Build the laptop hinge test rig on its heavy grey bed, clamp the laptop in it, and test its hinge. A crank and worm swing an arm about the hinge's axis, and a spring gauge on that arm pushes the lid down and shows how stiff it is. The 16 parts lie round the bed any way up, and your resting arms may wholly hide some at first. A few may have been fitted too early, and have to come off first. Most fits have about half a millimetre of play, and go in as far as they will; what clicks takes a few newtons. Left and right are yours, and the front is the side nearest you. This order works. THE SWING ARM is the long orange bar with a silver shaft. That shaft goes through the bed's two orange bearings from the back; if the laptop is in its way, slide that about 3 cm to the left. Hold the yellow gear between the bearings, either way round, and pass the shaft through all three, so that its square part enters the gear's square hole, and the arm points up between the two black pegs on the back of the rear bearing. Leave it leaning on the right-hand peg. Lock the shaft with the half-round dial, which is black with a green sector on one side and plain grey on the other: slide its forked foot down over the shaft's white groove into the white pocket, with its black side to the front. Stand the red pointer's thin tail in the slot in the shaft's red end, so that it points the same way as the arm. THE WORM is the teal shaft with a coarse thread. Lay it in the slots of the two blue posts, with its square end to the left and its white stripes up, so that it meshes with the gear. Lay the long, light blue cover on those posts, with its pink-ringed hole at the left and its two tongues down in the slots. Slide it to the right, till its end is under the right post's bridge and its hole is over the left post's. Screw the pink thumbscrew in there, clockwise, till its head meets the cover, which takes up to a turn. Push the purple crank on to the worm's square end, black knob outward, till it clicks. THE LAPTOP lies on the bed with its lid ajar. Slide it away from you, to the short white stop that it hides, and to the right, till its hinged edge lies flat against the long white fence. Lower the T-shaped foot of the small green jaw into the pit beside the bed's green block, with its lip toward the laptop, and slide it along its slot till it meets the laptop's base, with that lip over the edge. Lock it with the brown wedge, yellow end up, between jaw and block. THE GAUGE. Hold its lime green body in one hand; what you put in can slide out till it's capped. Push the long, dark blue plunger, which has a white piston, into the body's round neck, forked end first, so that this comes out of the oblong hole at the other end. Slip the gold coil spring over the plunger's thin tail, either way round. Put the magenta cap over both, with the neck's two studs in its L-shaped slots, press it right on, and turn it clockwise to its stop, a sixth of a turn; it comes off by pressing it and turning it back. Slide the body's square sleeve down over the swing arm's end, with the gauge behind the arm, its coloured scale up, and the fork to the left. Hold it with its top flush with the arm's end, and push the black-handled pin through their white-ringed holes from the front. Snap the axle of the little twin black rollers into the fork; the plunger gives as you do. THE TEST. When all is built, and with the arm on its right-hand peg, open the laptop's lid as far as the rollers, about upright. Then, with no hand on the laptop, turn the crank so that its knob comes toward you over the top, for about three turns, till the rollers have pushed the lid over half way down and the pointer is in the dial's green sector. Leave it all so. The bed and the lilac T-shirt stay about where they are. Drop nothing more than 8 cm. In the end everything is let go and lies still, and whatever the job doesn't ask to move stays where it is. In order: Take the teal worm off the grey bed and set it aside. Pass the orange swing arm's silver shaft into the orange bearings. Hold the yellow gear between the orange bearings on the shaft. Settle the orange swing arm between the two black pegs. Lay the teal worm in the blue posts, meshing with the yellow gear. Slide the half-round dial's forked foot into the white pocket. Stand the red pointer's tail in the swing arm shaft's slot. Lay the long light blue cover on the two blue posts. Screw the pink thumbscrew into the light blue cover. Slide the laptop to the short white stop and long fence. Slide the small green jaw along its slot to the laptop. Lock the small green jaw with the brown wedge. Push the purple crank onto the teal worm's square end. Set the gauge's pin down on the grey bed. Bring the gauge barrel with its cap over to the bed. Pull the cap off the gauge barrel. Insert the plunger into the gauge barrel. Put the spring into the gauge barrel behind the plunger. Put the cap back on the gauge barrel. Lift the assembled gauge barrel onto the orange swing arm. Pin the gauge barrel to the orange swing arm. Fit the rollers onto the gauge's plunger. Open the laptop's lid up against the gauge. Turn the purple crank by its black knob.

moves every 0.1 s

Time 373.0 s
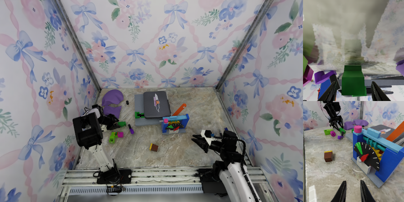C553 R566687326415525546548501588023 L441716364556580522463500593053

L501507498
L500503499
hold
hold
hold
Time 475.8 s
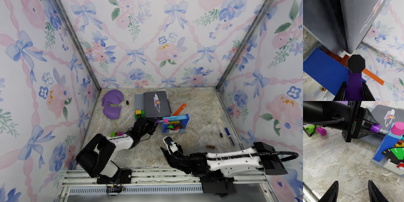C553 R522688314449551570580499560048 L513693359564538567494416553024

L502501500
L505500500
L507500500
L508499502
L508499502
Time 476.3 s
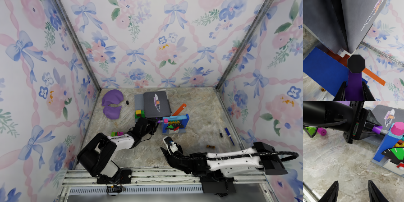C553 R522688314449551570580499560048 L515693359563538567495416553024

L508500502
L508500501
L508500501
L508500501
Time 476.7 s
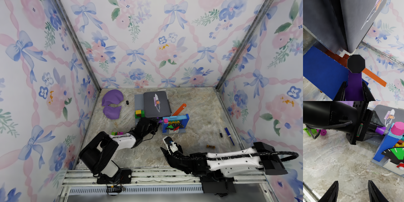C553 R522688314449551570580499560048 L517693359563539567495416553024

L509499501
L500500500
L500500500500500500490
L500500499
L499499499
L498499498
L498499498
L505494495502504498490
L511489492503508496490
L518484488504511494490
L525478485505514493490
L526479485505514493490
L526479485505514493490
L527479486505514493490
L528479486505514493490
L528479486505514493490
L529479486505514493490
L529479486505514493490
L529479486505513493490
L529478486505514493490
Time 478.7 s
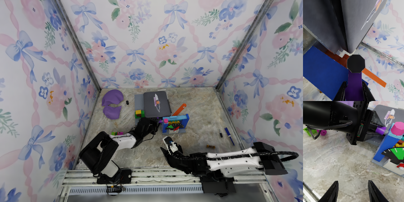C553 R522688314449551570580499560048 L517693359563539568494416553024

L529479486505514493490
L528479486505513493490
L524479486505513493490
L521480486505512493490
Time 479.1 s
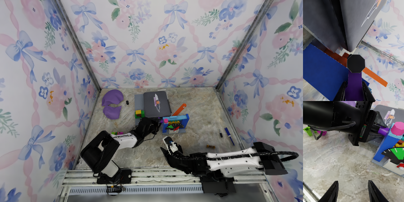C553 R522688314449551570580499560048 L519693359563538567495416553024

L521480486505512493490
L517484490504509494490
L512488494503506496490
L520481488504511493490
L529475482505515491490
L527475483505515491490
L525475485505514491490
L525475485505514491490
L525475485505514491490
L525476485505514491490
L524475485505514491490
L524475485505514491490
L524475485505514491490
L524476485505514491490
L524476485505514491490
L524475485505514491490
L524475485505514491490
L524475485505514491490
L524475485505514491490
L519480487504511493490
L515484489503509494490
L512487491503507496490
L512487491503507496490
L509489492502506496490
L507491493502505497490
L505494494501504498490
L503495495501503499490
L501497496501502499490
L499499497500501500490
L499499497
L500499497
L500499497
L500499497
L500499497
L500499497
L500499497
L500499497
L500499497
L500499497
L500499497
L500499497500501500516
L500499498500501500516
L499500498500501500513
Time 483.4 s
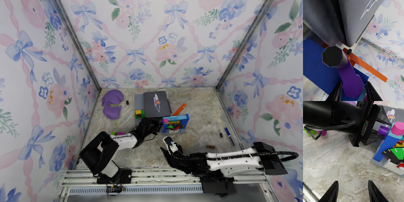C553 R522688314449551570580499560048 L521691357567537565495415553038

L494505504
L492508505499496502500
L494508504499497502500
L494507504499497502500
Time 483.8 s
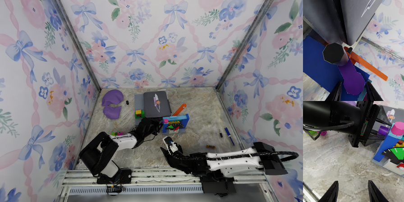C553 R522688314449551570580499560048 L521691357567537564495415553039

L495505504500497502500
L496505504
L498505503
L498504502
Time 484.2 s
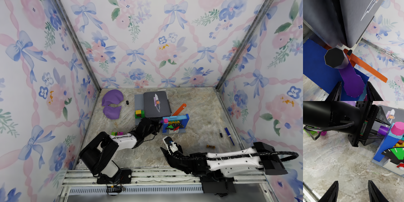C553 R522688314449551570580499560048 L520692358565538566495415553039

L499503501
hold
hold
hold
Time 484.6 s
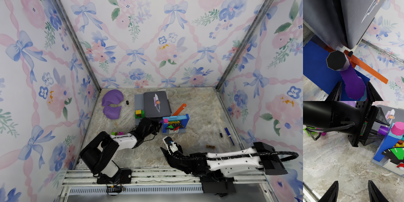C553 R522688314449551570580499560048 L520692358565538566495415553039

R512503503500499496489 L499500498
R524507505500498491489 L497499496
R544512509499498485494 L495498494
R558515511498497479500 L494494493
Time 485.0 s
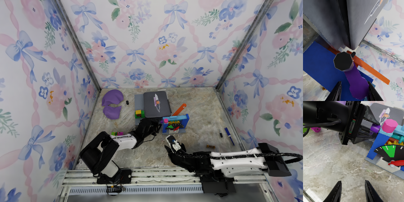C553 R529689317453553570581494559038 L519694357564539566496416554039

R570519512495499475500 L492491491
R576523512493499472500 L490490490
R578526510490502472500 L488490489501501501500
R579528509488504472500 L487490490502502502500
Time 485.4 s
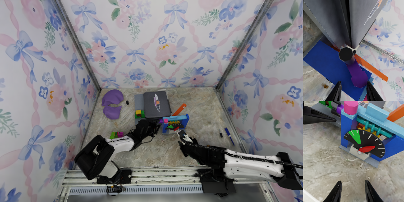C553 R551691325469563571582480554038 L515692354564539566497416553039

R578528508485508474500 L480494488504504508514
R578528507483511476500 L474498486507505514514
R576526506480516479500 L463506482510509525508
R574525505478519483500 L454511479513513534500
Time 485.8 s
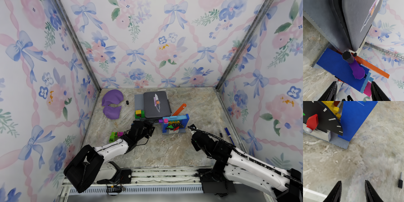C553 R577697332499575566587469538038 L505691352559544568511412547052

R572522505477522488500 L444517478514516543500
R569518507476524492500 L439523476514519549500
R565514509477524498500 L435527474512521552500
R562513512478523501500 L433529472509523553500
